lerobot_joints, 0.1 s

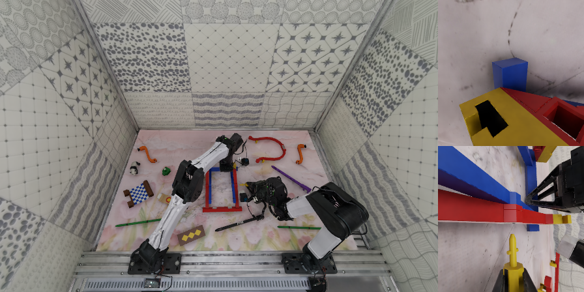R joints 29 96 23 44 -8 -75, 327 -99 36, 68 54 -50, 59 2 81, 18. L joints -36 147 134 -70 -6 53, 435 16 23, 15 1 -99, -99 -2 -15, 26. Camera -118 57 881, 64 -1 -77, 0 -100 0
{"right_j1.pos": 29.1, "right_j2.pos": 96.2, "right_j3.pos": 23.0, "right_j4.pos": 43.8, "right_j5.pos": -8.3, "right_j6.pos": -74.7, "right_grip.pos": 20, "left_j1.pos": -36.0, "left_j2.pos": 147.2, "left_j3.pos": 133.7, "left_j4.pos": -69.7, "left_j5.pos": -6.2, "left_j6.pos": 53.2, "left_grip.pos": 29}

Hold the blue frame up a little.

{"right_j1.pos": 31.9, "right_j2.pos": 96.1, "right_j3.pos": 23.2, "right_j4.pos": 42.9, "right_j5.pos": -4.7, "right_j6.pos": -72.9, "right_grip.pos": 0, "left_j1.pos": -36.0, "left_j2.pos": 146.5, "left_j3.pos": 133.0, "left_j4.pos": -69.0, "left_j5.pos": -6.4, "left_j6.pos": 53.3, "left_grip.pos": 0}
